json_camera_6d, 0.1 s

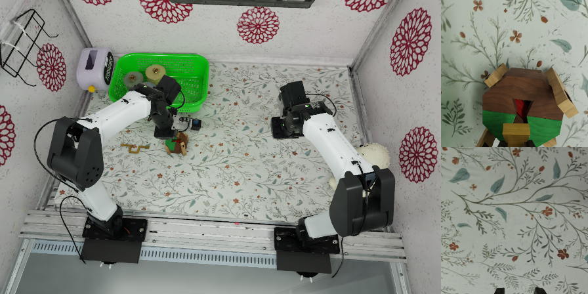R 200 -51 894, -5 10 99, 100 -8 6, 22. L -164 -47 949, 14 36 92, -7 93 -35, 13. Camera 912, 0 -48 -88
{"right": {"position": [0.200, -0.051, 0.894], "rotation": [-0.087, -0.991, 0.101, 0.995, -0.081, 0.056], "gripper": 0.022}, "left": {"position": [-0.164, -0.047, 0.949], "rotation": [0.989, 0.012, -0.150, -0.065, 0.933, -0.354], "gripper": 0.013}}

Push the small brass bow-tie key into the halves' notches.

{"right": {"position": [0.200, -0.051, 0.894], "rotation": [-0.087, -0.991, 0.102, 0.995, -0.082, 0.056], "gripper": 0.022}, "left": {"position": [-0.161, -0.048, 0.951], "rotation": [0.977, -0.009, -0.211, -0.056, 0.952, -0.300], "gripper": 0.000}}
